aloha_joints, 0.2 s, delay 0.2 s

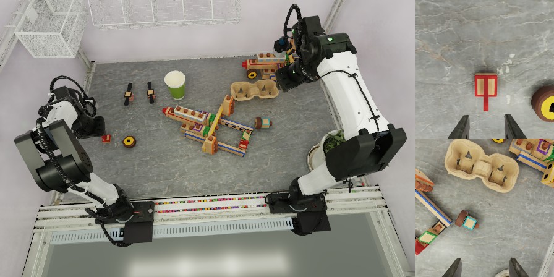R joints 7 86 95 -75 1 -15, 335 -264 265, 41 4 -91, 36 -93 11, 45. L joints 25 91 59 -45 5 19, 297 421 79, 24 2 -97, 8 -100 0, 32. Camera -163 7 844, 47 -1 -88, -6 -100 -2
[0.432, 1.583, 1.031, -0.786, 0.095, 0.335, 0.35, 0.128, 1.505, 1.663, -1.300, 0.019, -0.264, 0.50]

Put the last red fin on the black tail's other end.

[0.431, 1.612, 0.992, -0.713, 0.105, 0.337, 0.35, 0.128, 1.505, 1.663, -1.300, 0.019, -0.265, 0.50]
